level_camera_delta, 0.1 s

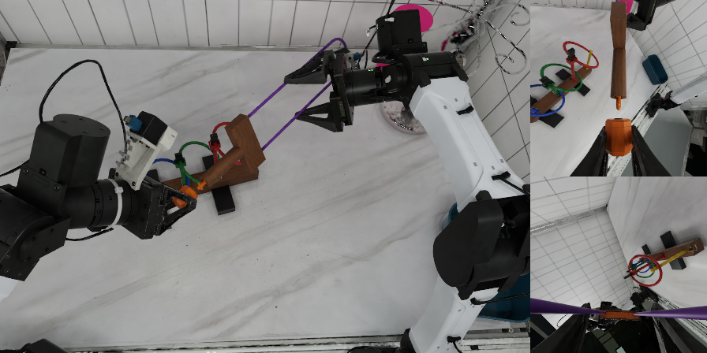R 91 585 425, -91 40 7, 35 86 -37, 73. L -83 564 225, 69 65 31, 70 -49 -52, 25. Camera 849, 6 90 42, 100 -6 0

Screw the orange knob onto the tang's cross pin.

R500500500500500500488 L501504502499500499489
